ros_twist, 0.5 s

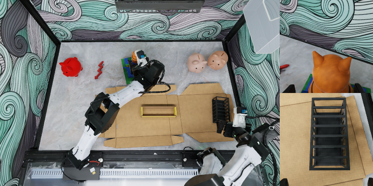R 172 -427 106, 60 -7 -80, -13 -99 -1, 95. L 517 37 144, 84 49 -21, 50 -86 -1, 70. Camera 39 10 893, 35 0 -94, 0 -100 0

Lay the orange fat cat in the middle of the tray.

right_twist: {linear: {x: 0.001, y: 0.001, z: 0.000}, angular: {x: 0.00, y: 0.00, z: 0.00}}
right_gripper: {position: 0.096}
left_twist: {linear: {x: 0.000, y: 0.000, z: 0.000}, angular: {x: 0.00, y: 0.00, z: 0.00}}
left_gripper: {position: 0.070}
